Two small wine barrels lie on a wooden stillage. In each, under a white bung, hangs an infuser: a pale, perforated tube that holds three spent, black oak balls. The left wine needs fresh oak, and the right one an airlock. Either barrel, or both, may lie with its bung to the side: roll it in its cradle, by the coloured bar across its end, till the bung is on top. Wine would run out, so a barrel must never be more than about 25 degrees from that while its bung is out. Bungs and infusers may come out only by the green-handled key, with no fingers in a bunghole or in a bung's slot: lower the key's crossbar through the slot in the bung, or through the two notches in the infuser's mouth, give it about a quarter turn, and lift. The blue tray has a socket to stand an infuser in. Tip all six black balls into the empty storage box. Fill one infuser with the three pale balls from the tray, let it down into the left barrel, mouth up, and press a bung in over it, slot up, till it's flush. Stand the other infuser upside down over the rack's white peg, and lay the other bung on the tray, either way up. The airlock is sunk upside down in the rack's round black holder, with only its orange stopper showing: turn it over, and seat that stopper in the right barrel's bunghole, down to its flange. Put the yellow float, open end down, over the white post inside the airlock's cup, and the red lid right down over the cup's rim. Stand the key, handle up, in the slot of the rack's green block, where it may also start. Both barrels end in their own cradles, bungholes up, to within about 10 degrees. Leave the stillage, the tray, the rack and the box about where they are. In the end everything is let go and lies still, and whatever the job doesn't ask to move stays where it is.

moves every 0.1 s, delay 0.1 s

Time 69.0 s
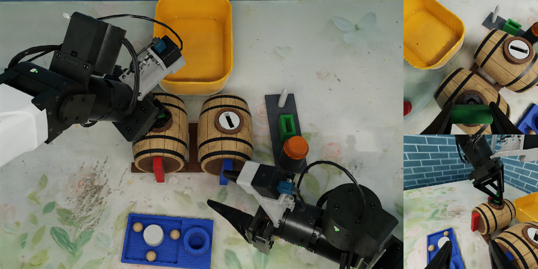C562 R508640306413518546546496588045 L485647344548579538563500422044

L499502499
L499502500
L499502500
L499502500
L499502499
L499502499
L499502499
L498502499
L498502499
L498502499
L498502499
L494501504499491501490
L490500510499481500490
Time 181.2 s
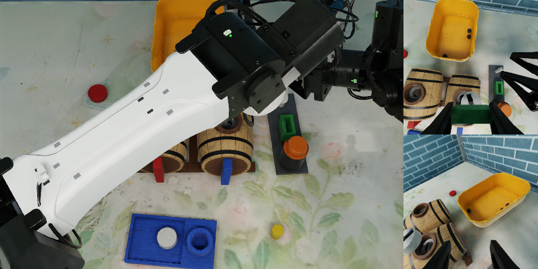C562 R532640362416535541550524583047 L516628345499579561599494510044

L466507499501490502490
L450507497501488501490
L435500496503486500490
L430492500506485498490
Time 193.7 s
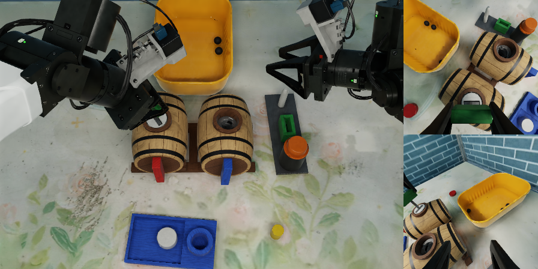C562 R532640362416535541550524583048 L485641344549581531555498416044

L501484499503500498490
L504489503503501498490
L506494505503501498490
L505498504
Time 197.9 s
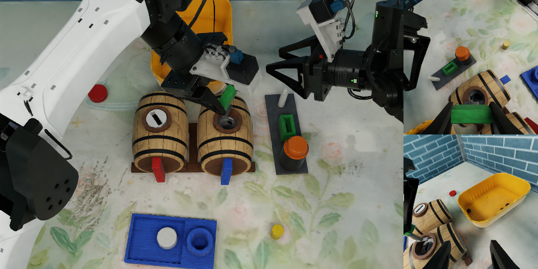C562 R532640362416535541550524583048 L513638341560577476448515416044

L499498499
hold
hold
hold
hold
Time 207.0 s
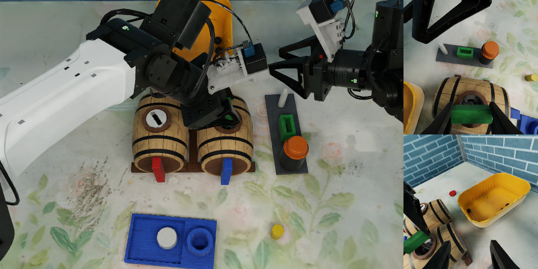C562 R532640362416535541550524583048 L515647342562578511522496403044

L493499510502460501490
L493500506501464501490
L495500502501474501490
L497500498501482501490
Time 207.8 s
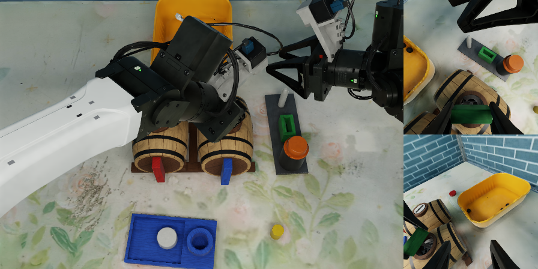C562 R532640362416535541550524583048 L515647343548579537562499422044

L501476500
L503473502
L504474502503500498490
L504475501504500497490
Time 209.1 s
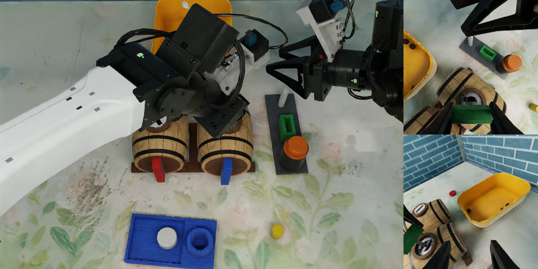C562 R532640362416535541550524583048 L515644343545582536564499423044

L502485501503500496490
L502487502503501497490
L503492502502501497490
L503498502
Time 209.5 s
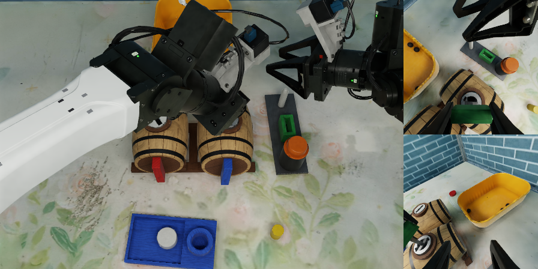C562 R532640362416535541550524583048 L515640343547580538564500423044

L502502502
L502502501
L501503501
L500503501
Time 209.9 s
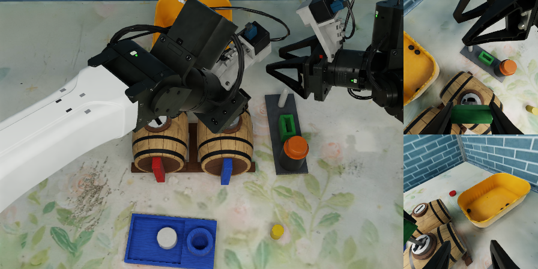C562 R532640362416535541550524583048 L515640343547579539564500423044

L500504501
L500504500
L500504500
L500504500
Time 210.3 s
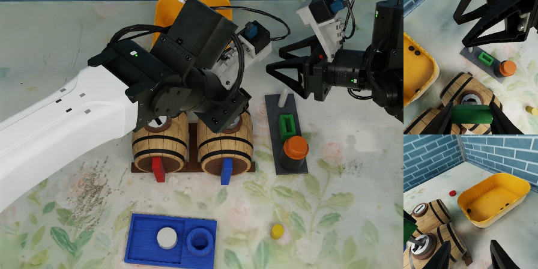C562 R532640362416535541550524583048 L516639343548579539564499423044

L500504500
L500504499
L503505493499509501490
L505506487499518502490
L504507483498528502490
L502508480497535502490
L500509479495538503490
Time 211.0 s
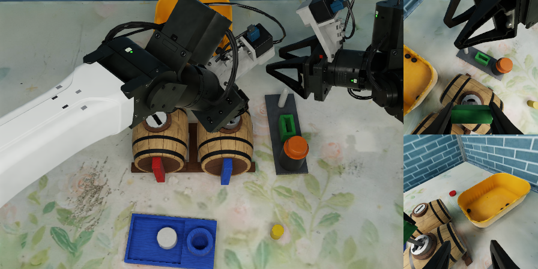C562 R532640362416535541550524583048 L516639342555578532548502412043

L499510479494540504490
L496512478493541504490
L493513476492541504490
L489513474491541505490
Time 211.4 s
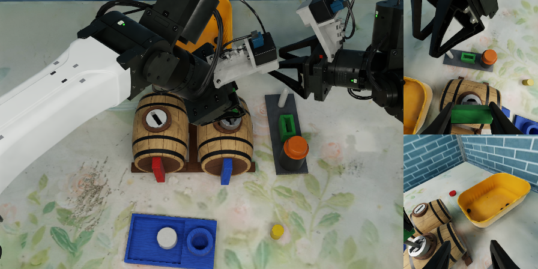C562 R532640362416535541550524583048 L516639341561578513518502402043

L487513472490540505490
L489510476492540504490
L490508480494540502490
L493507489500536499490
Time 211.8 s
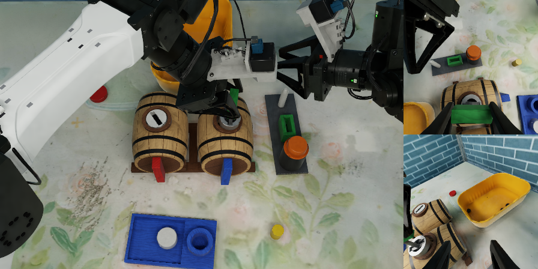C562 R532640362416535541550524583048 L517638341561579488476504403043

L494507494505532496490
L494508496505523496490
L496508500505516496490
L496510500502510498490
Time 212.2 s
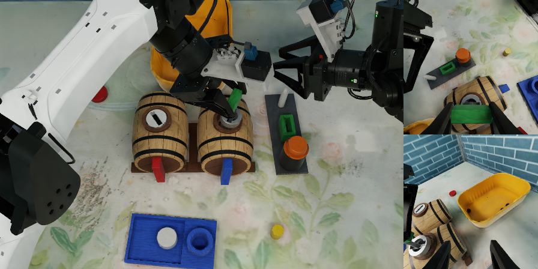C562 R532640362416535541550524583048 L516639340559577477455508411043

L495513500500506500490
L496517501498504502490
L496521501497503503490
L496524502496502504490
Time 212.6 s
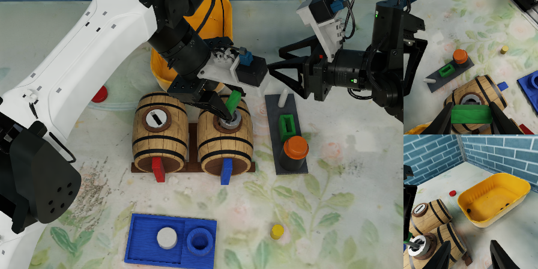C562 R532640362416535541550524583048 L515639339559577475450510414044

L496526502495501504490
L496529502494501505490
L497532502494501506490
L497532502494501506490
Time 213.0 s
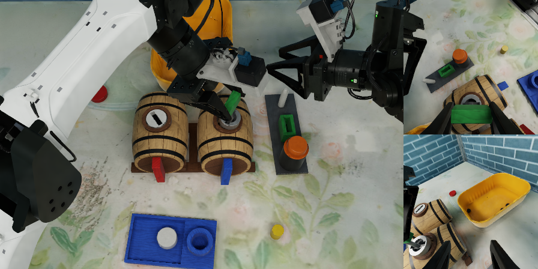C562 R532640362416535541550524583048 L515639339559576474450510414044

L497533502494501506490
L496533502495501506490
L497532501495501507490
L497533501495502507490
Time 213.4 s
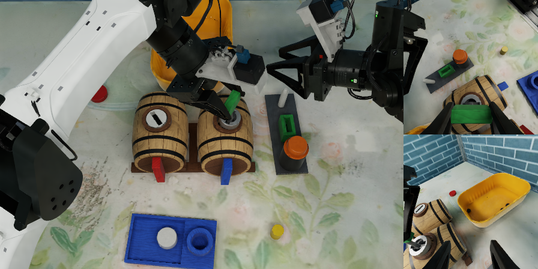C562 R532640362416535541550524583048 L515639339560576474451509414044

L496533502495502507490
L501532513496493506490
L507530523497485506490
L509528529498475506490
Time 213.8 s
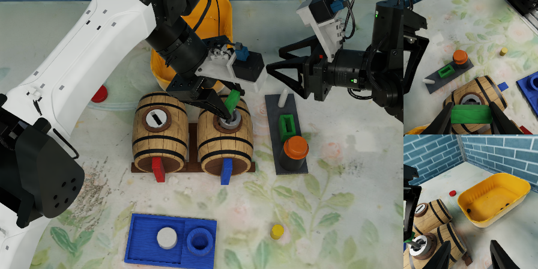C562 R532640362416535541550524583048 L515639340561574473453507412044

L511525533500469505490
L507526529502464505490
L503526526502461507490
L499526524501458508490
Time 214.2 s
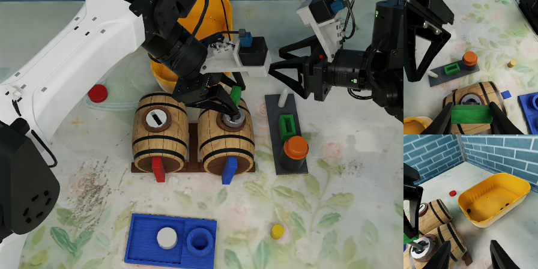C562 R532640362416535541550524583048 L517639342569571487480501402044

L496526522500456509490
L492527520498455509490
L488528518497454509490
L486524515496453508490
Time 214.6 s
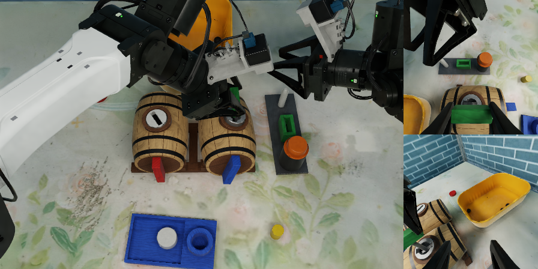C562 R532640362416535541550524583048 L517647343565576509516498401043

L487502514499453504490
L486502509499457504490
L486503504498462504490
L488502500498472503490
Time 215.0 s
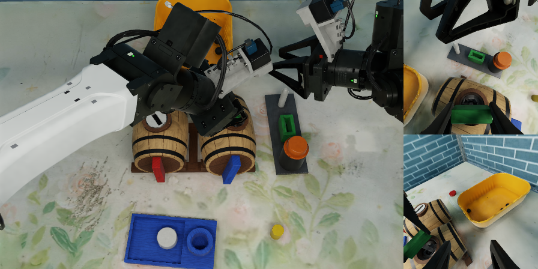C562 R532640362416535541550524583048 L517647343558576528545498411043

L491503496498480504490
L491499497498486504490
L492495497497490503490
L492488498497492503490
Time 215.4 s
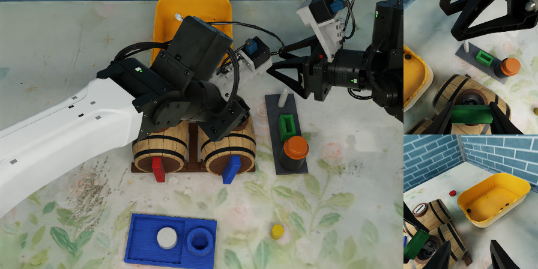C562 R532640362416535541550524583048 L517647344552577537559500419043

L493482498497494503490
L495479498498495502490
L497478499499496501490
L498483499499497501490
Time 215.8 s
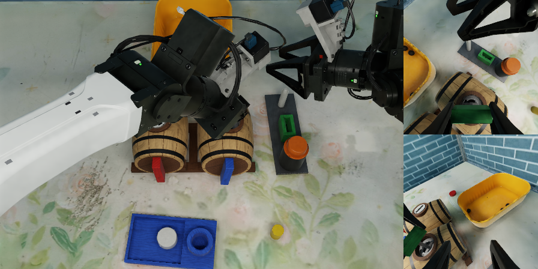C562 R532640362416535541550524583048 L516644343549579537561499421043

L498485499500497501490
L499489499500497501490
L498491499500497500490
L498491499500497500490
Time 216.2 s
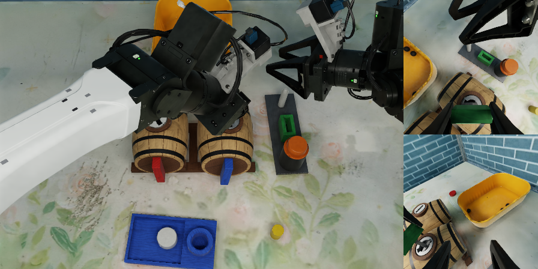C562 R532640362416535541550524583048 L516643344549579537561499421044

L498491499500497500490
L498491499
L499492500
L499494500
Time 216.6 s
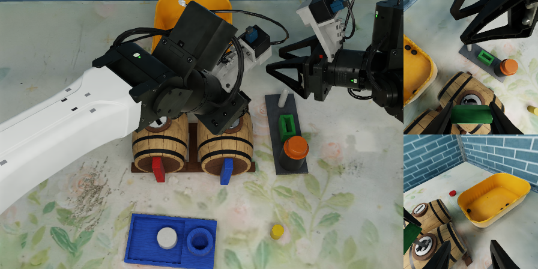C562 R532640362416535541550524583048 L516642343548579537563499422044

L499495500
L499496500
L499496500
L499496500
L500496500
L500496500
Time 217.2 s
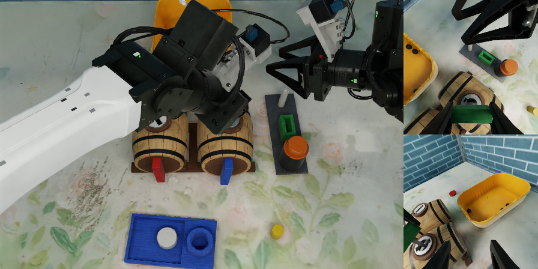C562 R532640362416535541550524583048 L516641343548579538563499423044

L500498500
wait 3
L500497501
L501493501
L502485501
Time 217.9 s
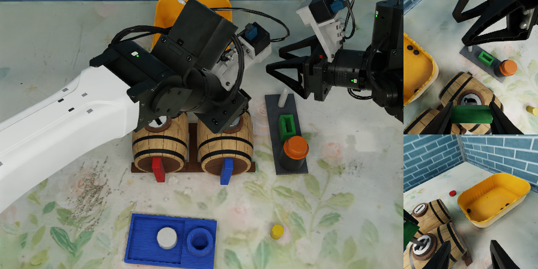C562 R532640362416535541550524583048 L515640343548579538563499423044

L503478502
L503474501
L502475500
L501481499497500503490
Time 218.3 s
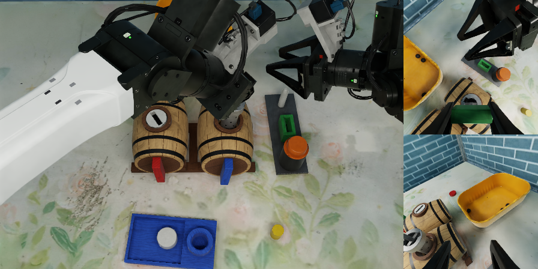C562 R532640362416535541550524583048 L517629345550576541563500423044

L500487498496500504490
L503493498494500504490
L505500498492500504490
L507506499489500498490
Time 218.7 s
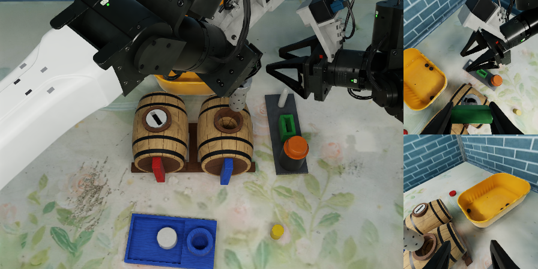C562 R532640362416535541550524583048 L518615344553573543563500422044

L507509499487500493490
L503507502482499483490
L498499506478497476490
L485492513475493469490
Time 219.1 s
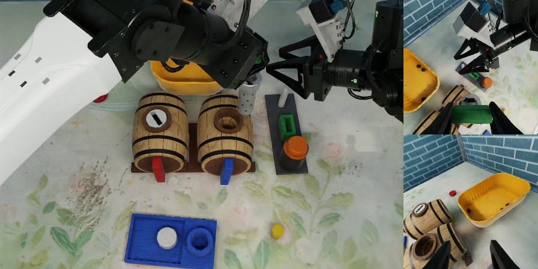C562 R532640362416535541550524583048 L519612344559572537563487423043

L476483514474492464490
R498479505514500503500 L471474513474491460490
R495458509528499506500 L471466513475491458490
R492443497540497509500 L471464514475492457490
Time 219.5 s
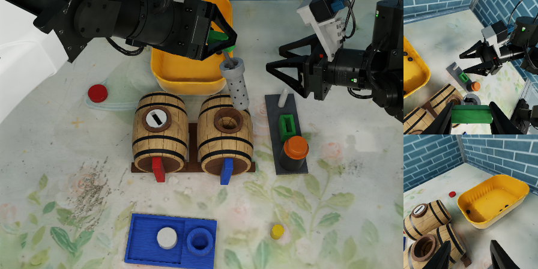C562 R532638363415531543550518585048 L506607351577557530563445444043

R489432482546494511500 L472466514475492457490
R487427462553491513500 L469473513475493460490
R485423450559489514500 L467477512476492462490
R483432447557488513500 L470484509479494468490
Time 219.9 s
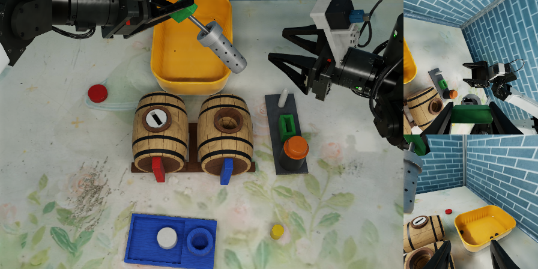C562 R531625358412508548547490588048 L495601356588536532546417468043

R484440450554489512500 L473490506481495474490
R485459468538493509500 L481497503486497482490
R484482485522496506500 L486504500490499488490
R478497499508498503500 L493504498494501493490
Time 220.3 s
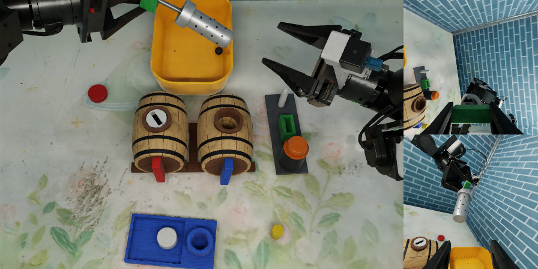C562 R525609346408479534540453579048 L486600359590522536528404489044

R473500507501499502500 L497503498497502496490
R473494509500500502500 L498502499499502497490
R477493510500501502500 L498503499500502498490
R487499511498502501500 L498503499
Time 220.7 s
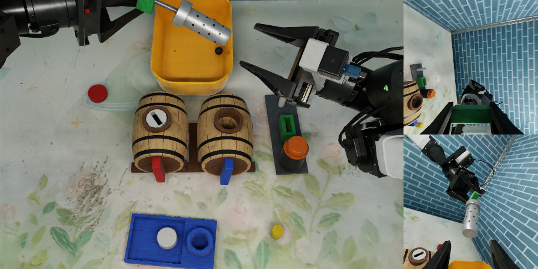C562 R517607344407476527536449578048 L486600359591520536524403493044

R493504512496503501500 L498504499
R497506512496504501500 L498504499
R498505511496503501500 L499503500
R498505510497503501500
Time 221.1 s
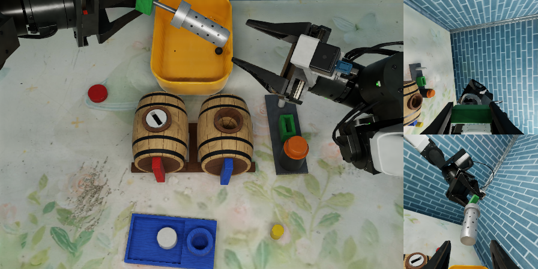C562 R515607345407475527536449578048 L485600358592519535523403493044

R498505510497503501500
R498504508497503501500
R499502505 L500502501
R499500502 L500503501
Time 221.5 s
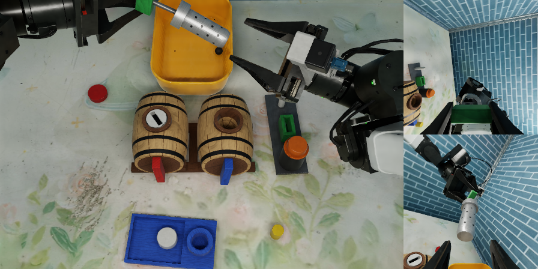C562 R515608347408476530538451578048 L485600358592518535523403492044

L500502501
L500502501
L500502501
L500502501
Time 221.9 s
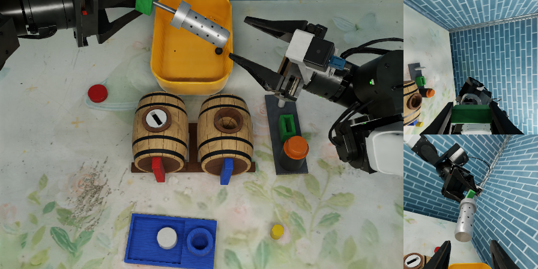C562 R514608347408475531539451578048 L485600358592519535523403492044

L500502501
R499497501501501501500
R499494502502502502500 L500502501
R494492502503503504500
R489492502503504505500
R485494500503502505500
R484495498503501505500
